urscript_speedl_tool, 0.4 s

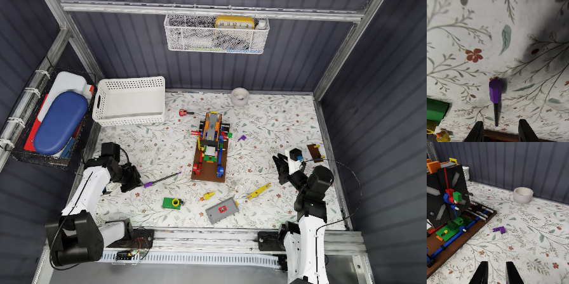R 255 780 366, -46 25 85, 88 1 47, 19. L -290 911 317, 30 94 15, -40 -2 92, 34. Camera 981, 1 88 48, 100 -2 0

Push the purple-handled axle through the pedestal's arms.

speedl(in_tool([0.000, 0.000, 0.000, 0.00, 0.00, 0.00]), a=5) # right
rq_move(207) # right
speedl(in_tool([-0.003, 0.001, -0.001, -0.01, 0.00, -0.01]), a=5) # left
rq_move(159) # left
